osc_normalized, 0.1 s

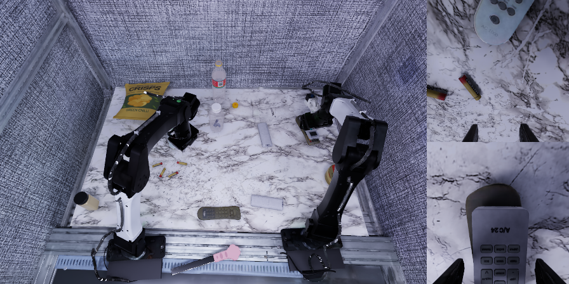R 457 -412 48, 30 4 -95, 13 -99 0, 66. L 357 125 93, -1 0 -100, 70 -71 -1, 35. Camera -100 20 882, 51 0 -86, -5 -100 -3

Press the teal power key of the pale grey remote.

[-0.022, -0.006, 0.028, 0.000, 0.000, 0.000, -0.43, 0.000, 0.000, 0.000, 0.000, 0.000, 0.000, 0.26]
